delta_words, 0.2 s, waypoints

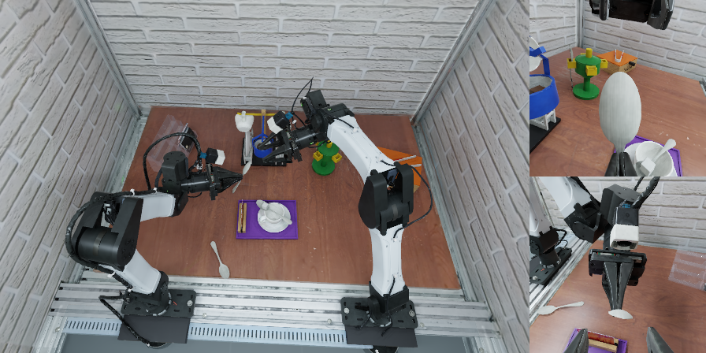R -4 670 507, -93 29 -24, -24 4 97, 44. L -86 756 482, 96 13 24, 26 -17 -95, 4. Camera 932, -1 84 54, 100 1 0

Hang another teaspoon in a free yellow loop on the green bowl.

R down 2 away 1 tipaway 0 open 1 L right 2 up 35 away 5 tipaway 8 tipright 2 close 4
